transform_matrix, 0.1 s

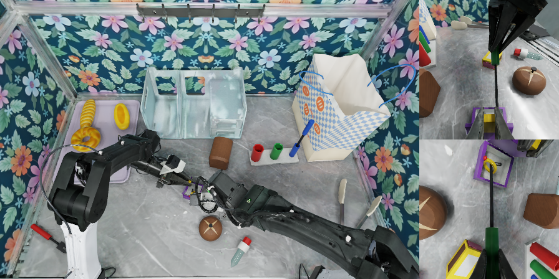R 251 -61 99, 42 15 -89, 91 -6 42, 14. L 308 56 88, -31 -90 -30, -94 33 0, 13. Camera -5 -2 853, 53 -1 -85, 0 -100 1
right matrix: -0.013 0.905 0.425 0.251 0.987 -0.056 0.149 -0.061 0.158 0.421 -0.893 0.099; gripper: 0.014
left matrix: -0.101 -0.944 -0.314 0.308 -0.286 0.330 -0.900 0.056 0.953 -0.001 -0.303 0.088; gripper: 0.013

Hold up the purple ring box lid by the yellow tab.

right matrix: 0.030 0.933 0.360 0.249 0.983 -0.092 0.157 -0.062 0.179 0.349 -0.920 0.094; gripper: 0.000
left matrix: -0.100 -0.944 -0.315 0.308 -0.285 0.330 -0.900 0.056 0.953 0.000 -0.302 0.088; gripper: 0.000
